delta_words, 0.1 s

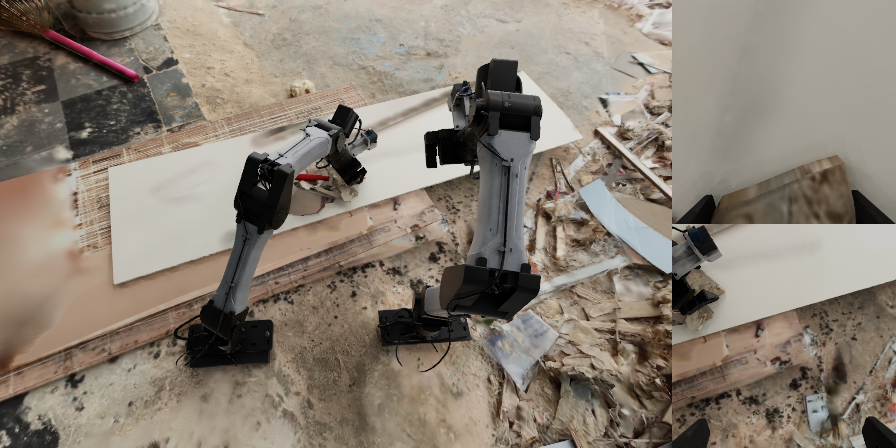R 229 592 468, -3 90 43, 100 1 6, 95. L 33 877 641, 31 92 22, 56 1 -83, 82. Camera 891, -1 88 47, 100 1 0

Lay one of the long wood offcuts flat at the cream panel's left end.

R right 0 L right 1 near 1 tipnear 1 close 11
